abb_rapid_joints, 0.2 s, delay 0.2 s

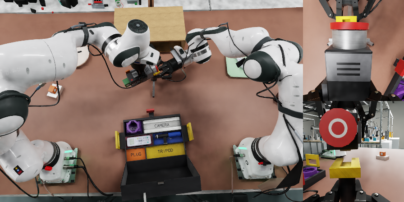R joints 17 53 13 -96 80 101 -148, 424 0 110, -46 89 -7, 89 46 1, 27. L joints -47 15 -4 -112 3 123 10, 380 78 198, -3 5 -100, -89 -45 0, 66. Camera -57 17 1048, 33 0 -94, -2 -100 0
T_ROB_R: MoveAbsJ [16.6,53.2,12.8,-95.5,79.9,100.6,-147.5], vmax, fine, tool0;
T_ROB_R: g_MoveTo 27.2;
T_ROB_L: MoveAbsJ [-47.2,14.8,-4.2,-111.8,2.9,122.7,9.7], vmax, fine, tool0;
T_ROB_L: g_MoveTo 66.2;

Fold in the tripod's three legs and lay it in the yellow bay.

T_ROB_R: MoveAbsJ [16.5,53.2,12.8,-95.4,79.8,100.6,-147.5], vmax, fine, tool0;
T_ROB_R: g_MoveTo 0.0;
T_ROB_L: MoveAbsJ [-50.2,13.6,-7.5,-112.0,5.2,119.6,13.9], vmax, fine, tool0;
T_ROB_L: g_MoveTo 25.7;
